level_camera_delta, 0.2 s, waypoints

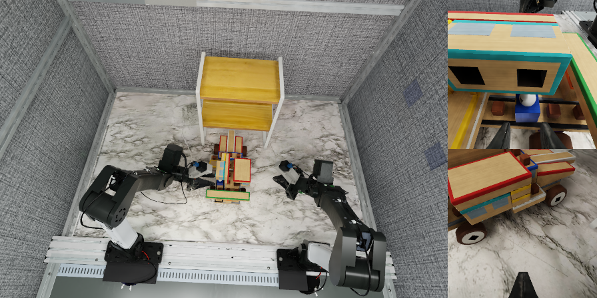R 216 885 353, -70 57 43, 53 2 85, 0. L -27 903 357, 93 36 -3, -2 -3 -100, 30. Camera 981, 2 88 48, 100 -2 0

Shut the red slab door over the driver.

R470470523473507486500 L442476507502483504499
